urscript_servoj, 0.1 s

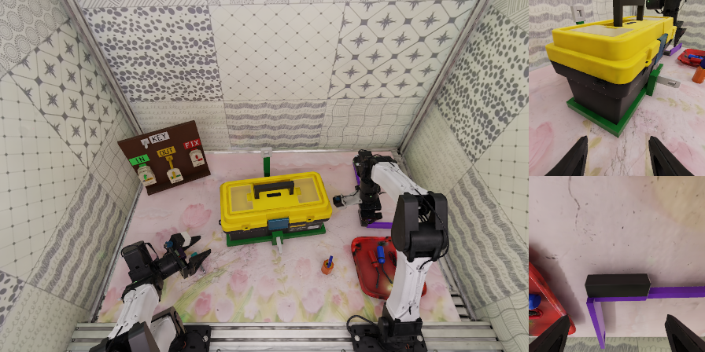R joints 2 119 95 -68 12 -85, 388 -325 66, -3 -21 -98, 100 -6 -2, 89. L joints 27 55 12 0 71 44, 231 240 124, 63 -75 -21, -77 -64 -1, 57. Camera -107 29 895, 62 2 -78, 0 -100 -2
servoj([0.0384, 2.0697, 1.6586, -1.1870, 0.2174, -1.4840]) # right
rq_move(9) # right
servoj([0.4655, 0.9684, 0.2046, -0.0023, 1.2379, 0.7602]) # left
rq_move(98) # left

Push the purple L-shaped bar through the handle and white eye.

rq_move(8) # right
servoj([0.4796, 0.9696, 0.2526, -0.2243, 1.3035, 0.9333]) # left
rq_move(96) # left
